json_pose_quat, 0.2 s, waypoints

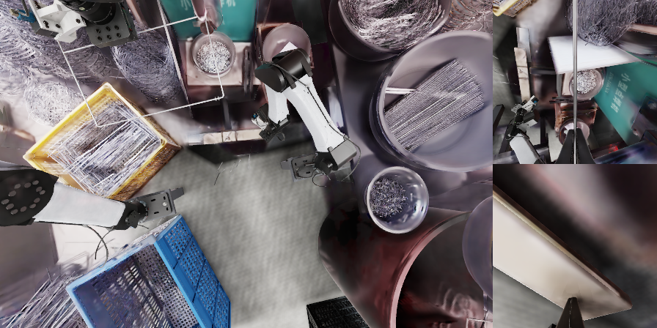R 190 -234 86, 1 -1 -100, 55 -83 1, 0. L 383 122 616, 27 -9 -96, 96 0 27, 4. Camera 59 -12 974, 0 -8 -100, -25 -97 8
{"right": {"position": [0.190, -0.234, 0.086], "rotation": [0.004, 0.957, 0.289, 0.002], "gripper": 0.000}, "left": {"position": [0.383, 0.122, 0.616], "rotation": [0.127, 0.704, 0.696, 0.066], "gripper": 0.004}}

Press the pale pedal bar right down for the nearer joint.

{"right": {"position": [0.190, -0.233, 0.075], "rotation": [-0.002, 0.958, 0.287, 0.010]}, "left": {"rotation": [0.127, 0.705, 0.695, 0.066], "gripper": 0.000}}
